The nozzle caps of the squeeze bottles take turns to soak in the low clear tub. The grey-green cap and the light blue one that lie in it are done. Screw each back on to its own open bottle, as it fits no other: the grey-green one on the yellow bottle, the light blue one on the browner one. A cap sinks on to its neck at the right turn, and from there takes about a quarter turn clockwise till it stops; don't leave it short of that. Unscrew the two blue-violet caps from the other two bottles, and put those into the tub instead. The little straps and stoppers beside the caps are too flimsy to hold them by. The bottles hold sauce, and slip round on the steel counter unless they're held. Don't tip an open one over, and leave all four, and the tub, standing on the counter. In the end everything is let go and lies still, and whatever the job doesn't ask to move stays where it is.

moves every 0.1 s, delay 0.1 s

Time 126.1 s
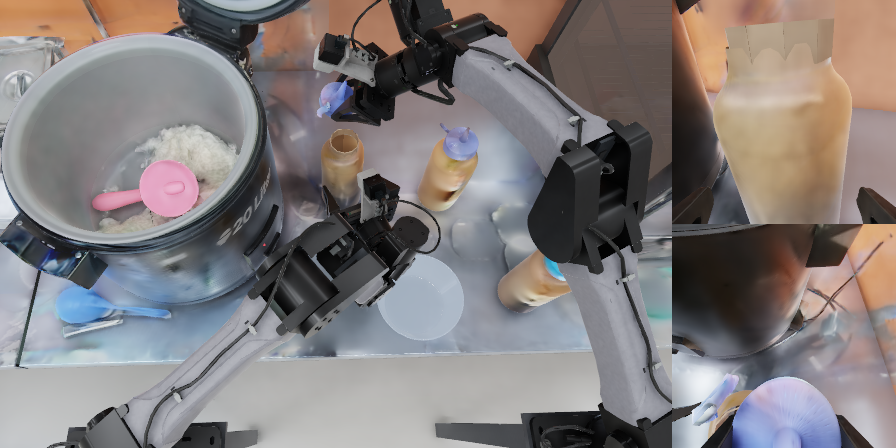C566 R504654372430570514508488599057 L512689355459506591591506541092

L506460479500503495500
L499458483501503494500
L494455486502504494500
L498460490503504494500
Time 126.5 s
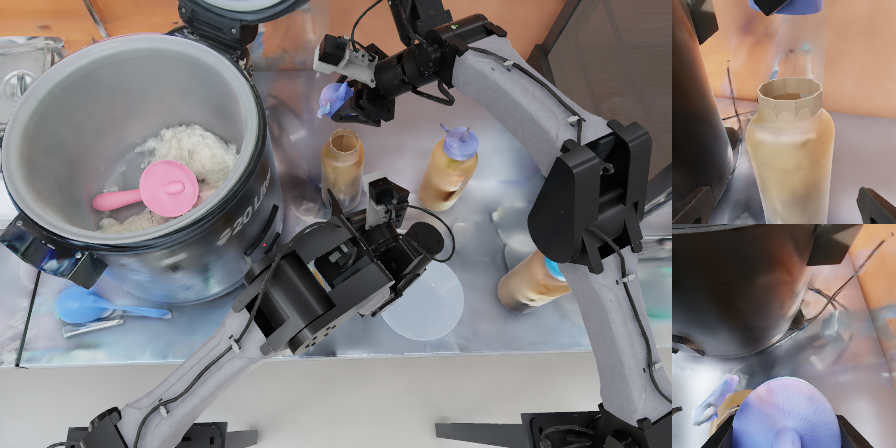C566 R504654372430570514508489599057 L513678348462508592592505538092

R505499499499502500490 L499458491503506493500
R510498498498504499490 L499456490503508492500
R514494498499506499490 L496450488503510492500
R510478504503506501490 L501455493504509491500
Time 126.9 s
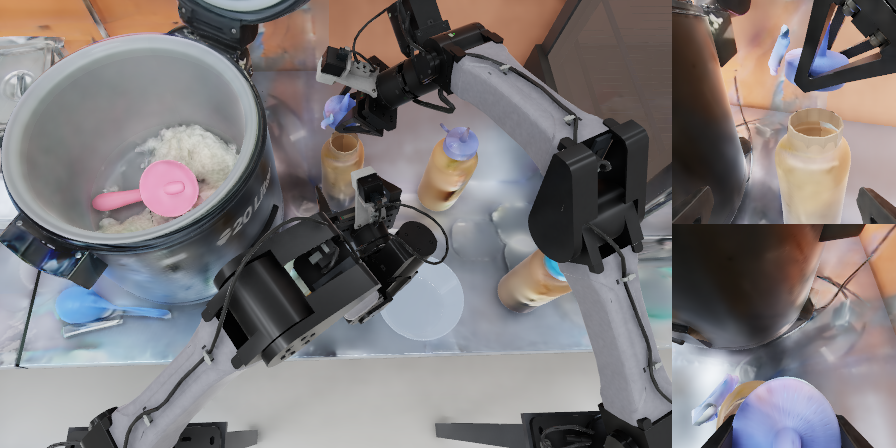C566 R507661369432573510509495599057 L508668344464509593593505536092

R514465504505509502490 L501454494505510490500
R518456503506511503490 L498456493504511491500
R524457499504514502490 L493453490504512493500
R518459505506512503490 L497457495504511492500
